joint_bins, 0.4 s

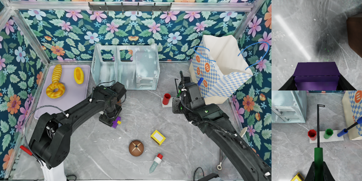R joints 22 75 65 -42 13 18, 341 -211 201, 64 0 -77, 1 -100 0, 14. L joints -33 112 87 -64 2 -96, 308 107 66, -1 1 -100, 89 -46 -2, 59. Camera -5 -2 853, 53 -1 -85, 0 -100 1

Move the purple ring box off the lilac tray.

128 128 128 128 128 128 0 113 145 140 133 128 100 131
